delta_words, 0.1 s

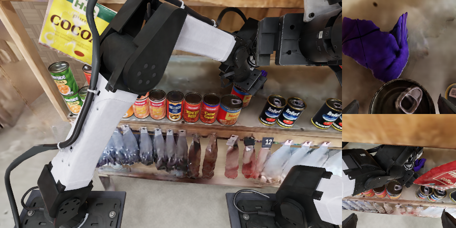R 194 177 317, 3 57 82, 100 -4 -1, 92. L 240 419 520, 48 76 44, 67 1 -74, 85. Camera 494, 0 74 67, 100 0 0

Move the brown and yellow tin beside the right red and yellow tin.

R right 0 L left 6 up 27 near 13 tipright 1 open 1
